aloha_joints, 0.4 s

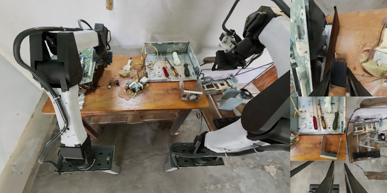R joints -23 83 82 -66 -9 -21, 312 -332 215, 42 1 -91, 0 -100 0, 20. L joints -5 123 99 -42 -11 -3, 515 221 86, 44 16 -88, 5 -99 -16, 34. Camera -81 5 560, 58 -4 -81, -4 -100 2
[-0.086, 2.138, 1.734, -0.727, -0.194, -0.051, 0.37, -0.398, 1.455, 1.432, -1.158, -0.156, -0.362, 0.22]

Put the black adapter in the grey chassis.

[-0.170, 2.099, 1.720, -0.739, -0.219, -0.113, 0.00, -0.399, 1.455, 1.432, -1.158, -0.156, -0.363, 0.23]
